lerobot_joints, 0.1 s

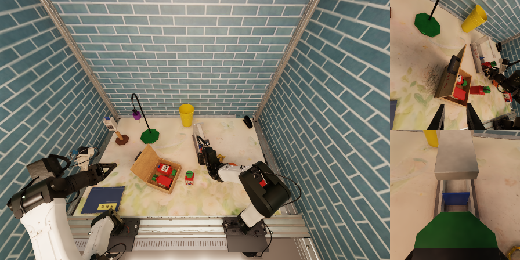R joints 32 95 36 23 17 13, 374 -129 63, 80 16 -57, 19 -98 -1, 64. L joints 36 45 61 -78 49 9, 186 284 270, 70 -42 -57, -1 -81 58, 26. Camera -58 -60 801, 64 -1 -77, -1 -100 1
{"right_j1.pos": 32.3, "right_j2.pos": 95.5, "right_j3.pos": 36.1, "right_j4.pos": 22.6, "right_j5.pos": 16.9, "right_j6.pos": 12.8, "right_grip.pos": 67, "left_j1.pos": 36.5, "left_j2.pos": 44.8, "left_j3.pos": 61.1, "left_j4.pos": -78.1, "left_j5.pos": 49.1, "left_j6.pos": 8.9, "left_grip.pos": 28}

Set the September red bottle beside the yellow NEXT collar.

{"right_j1.pos": 33.1, "right_j2.pos": 92.0, "right_j3.pos": 34.5, "right_j4.pos": 19.9, "right_j5.pos": 17.7, "right_j6.pos": 13.2, "right_grip.pos": 67, "left_j1.pos": 36.5, "left_j2.pos": 44.8, "left_j3.pos": 61.1, "left_j4.pos": -78.1, "left_j5.pos": 49.1, "left_j6.pos": 8.9, "left_grip.pos": 27}
